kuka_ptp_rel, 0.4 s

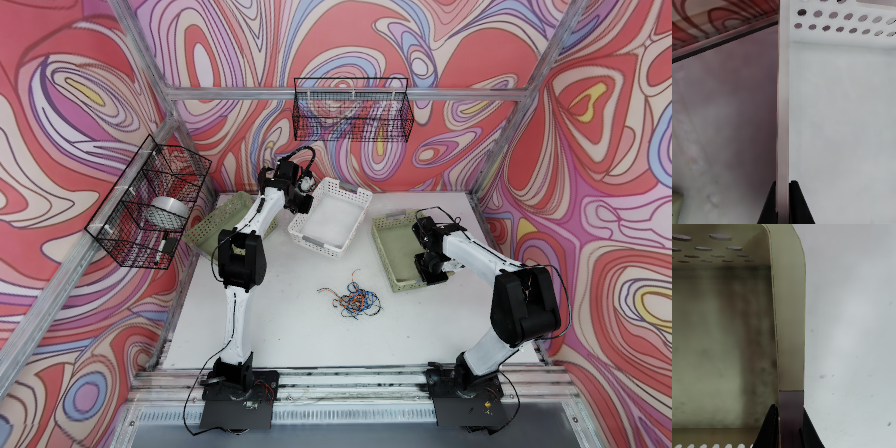R joints 15 95 67 -62 6 93, 282 -245 76, 2 -8 -100, -98 -20 0, 12. L joints -12 132 123 -49 12 8, 553 149 129, 45 -31 -84, -42 -90 10, 6. Camera -130 50 879, 63 -1 -78, -1 -100 0

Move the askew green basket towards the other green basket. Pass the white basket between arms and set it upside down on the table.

R: PTP_REL {A1 1.32, A2 0.17, A3 7.85, A4 -7.75, A5 -0.06, A6 1.42}
R: GRIP(0.0)
L: PTP_REL {A1 4.40, A2 -1.67, A3 13.75, A4 -16.49, A5 3.18, A6 5.99}
L: GRIP(0.0)
